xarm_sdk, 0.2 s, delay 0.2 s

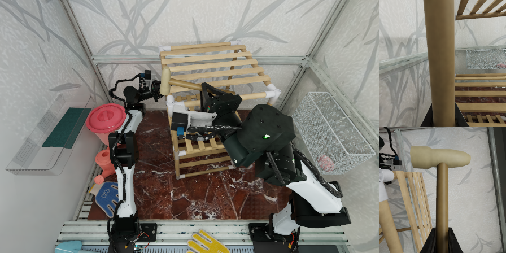R 215 24 620, 91 39 12, -6 -15 99, 15. L 572 158 356, 25 -95 19, -97 -26 -2, 16. Camera -120 64 893, 63 -1 -78, 0 -100 1
right.set_servo_cartesian([215.3, 24.2, 619.9, 83.1, -6.7, 113.8])
right.set_gripper_position(131)
left.set_servo_cartesian([571.8, 157.8, 356.4, -6.2, -79.0, 111.1])
left.set_gripper_position(144)

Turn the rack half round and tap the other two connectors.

right.set_servo_cartesian([213.8, 34.0, 619.9, 82.2, -7.4, 115.0])
right.set_gripper_position(0)
left.set_servo_cartesian([564.9, 133.4, 359.5, -1.2, -79.3, 101.5])
left.set_gripper_position(0)
